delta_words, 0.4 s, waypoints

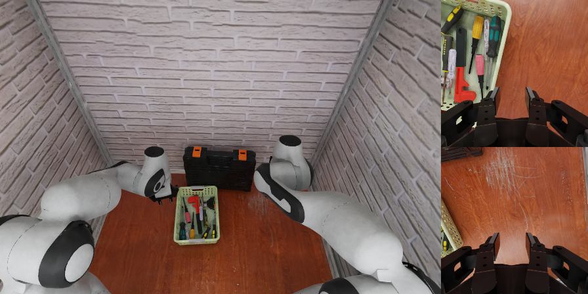R 233 857 533, 1 100 -1, 96 -1 -26, 35. L -240 958 566, -3 100 -2, -95 -4 -30, 34. Camera 1157, 1 73 69, 100 -1 0

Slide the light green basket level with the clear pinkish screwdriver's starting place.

R left 67 down 44 away 15 ccw 4 L left 4 up 3 near 1 tipaway 1 tipright 2 close 1
